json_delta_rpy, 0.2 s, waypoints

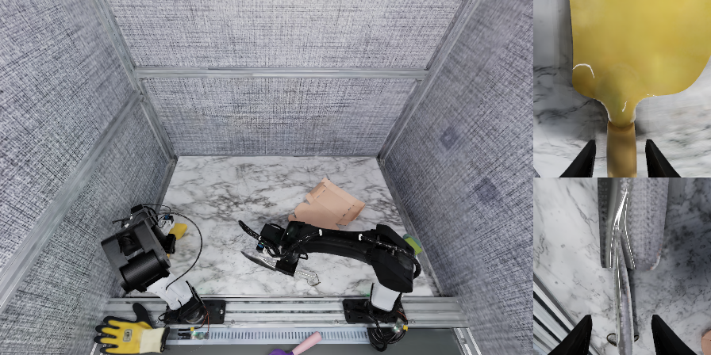R 141 -14 54, 1 0 -100, 94 -35 1, 55. L 210 457 15, -1 -1 -100, -4 -100 1, 45. Camera -126 64 882, 63 -1 -77, -1 -100 0

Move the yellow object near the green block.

{"right": {"position": {"x": 1.2, "y": 1.0, "z": -11.6}, "grip": 0.61}, "left": {"position": {"x": -0.1, "y": -0.2, "z": -0.1}, "rotation": {"roll": 0.0, "pitch": 0.0, "yaw": -0.1}, "grip": 0.00}}
